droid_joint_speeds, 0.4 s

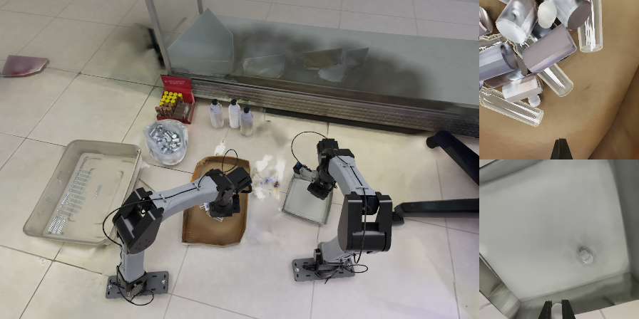R joints -6 86 57 -61 0 -51, 243 -335 80, 0 0 -100, 71 -70 0, 9. L joints -56 113 83 -59 1 -56, 206 1 58, 0 -2 -100, -1 -100 2, 0. Camera -143 -40 989, 52 -2 -85, -8 -100 -2

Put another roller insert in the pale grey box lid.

[0.00, 0.00, 0.00, 0.00, 0.00, 0.00, 0.97, 0.00, 0.04, -0.03, 0.05, 0.00, 0.01, 1.00]
